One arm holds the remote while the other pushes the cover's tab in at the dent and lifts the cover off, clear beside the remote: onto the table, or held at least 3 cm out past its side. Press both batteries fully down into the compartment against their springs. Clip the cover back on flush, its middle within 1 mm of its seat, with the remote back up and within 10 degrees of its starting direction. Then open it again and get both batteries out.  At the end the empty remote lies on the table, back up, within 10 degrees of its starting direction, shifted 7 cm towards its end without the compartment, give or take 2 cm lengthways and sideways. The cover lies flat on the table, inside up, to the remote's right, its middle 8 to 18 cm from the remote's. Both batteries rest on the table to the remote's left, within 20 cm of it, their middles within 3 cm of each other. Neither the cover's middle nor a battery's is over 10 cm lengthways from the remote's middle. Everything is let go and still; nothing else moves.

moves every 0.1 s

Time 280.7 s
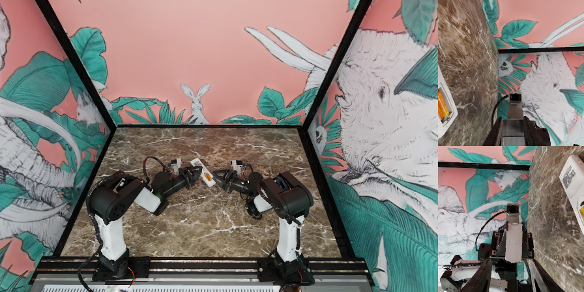C550 R491689366409498541498600502044 L476690373578503562504400500024

R500504498
R500506498497499499500
R500506498497499499500
R500506498497499499500
R500506498497499499500
R500506498497499499500
R500498499501498497525 L495486498505501501500
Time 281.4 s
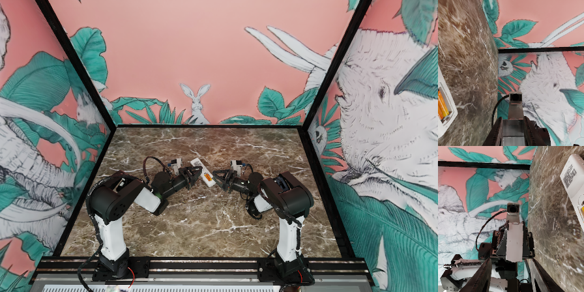C550 R491689365409498540499600502050 L476690373578503562504400500024

R501490500506496495525 L490472495509502503500
R501490500506497496514 L490474496509501504500
R500486502510496495500 L498483507509502510500
R500486503511496494500 L507500517507503517500
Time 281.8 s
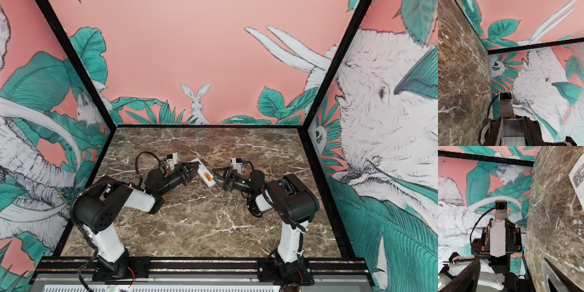C550 R491685364407498537502600509070 L474679372580498561506401489024

R500491503513494489500 L512511525506504524500
R502496503514492485500 L513511528507504526500
R502504502514491482500 L512521526505505528500
R502512500513490479500 L512533525502505530500
